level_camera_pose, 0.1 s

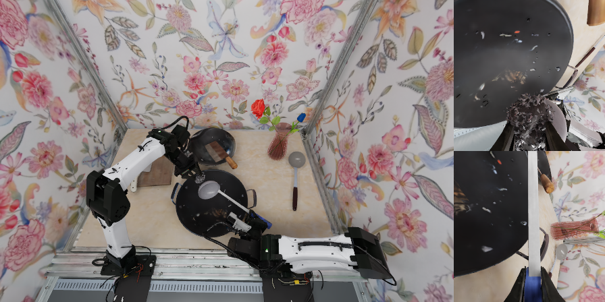R 102 758 292, -3 39 92, 41 -83 37, 18. L -114 691 429, 56 81 -16, 81 -50 31, 30. Camera 875, 1 77 64, 100 -1 0
R526690323497539592541417537018 L471673357556581484581450531030

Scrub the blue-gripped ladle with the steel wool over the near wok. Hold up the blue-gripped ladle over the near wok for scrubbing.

R526689323497539592541417537000 L475679359556581485581450531000
